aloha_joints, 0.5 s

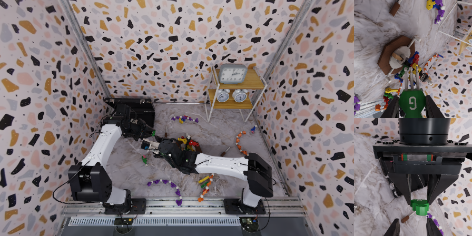R joints 69 102 75 5 30 -34, 259 157 234, 75 57 -33, 61 -40 68, 30. L joints -1 84 73 -56 42 -54, 317 185 215, 28 -69 -67, 58 -43 69, 33. Camera -129 62 879, 64 -2 -77, 0 -100 2
[-0.025, 1.464, 1.275, -0.974, 0.735, -0.948, 0.35, 1.213, 1.778, 1.309, 0.085, 0.527, -0.592, 0.32]

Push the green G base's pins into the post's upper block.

[-0.025, 1.464, 1.275, -0.973, 0.735, -0.948, 0.00, 1.175, 1.838, 1.378, 0.080, 0.505, -0.590, 0.32]
